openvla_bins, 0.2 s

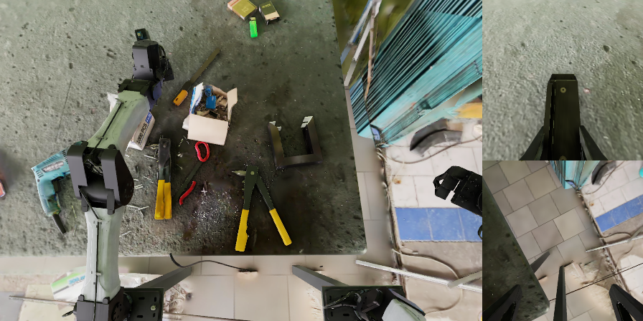R 460 63 547, 19 -9 98, 89 43 -13, 92. L -269 -311 837, -17 -58 79, 98 -21 5, 33. Camera 751, 0 -29 -96

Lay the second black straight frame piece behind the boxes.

128 128 128 128 128 128 247 128 128 133 128 128 128 0
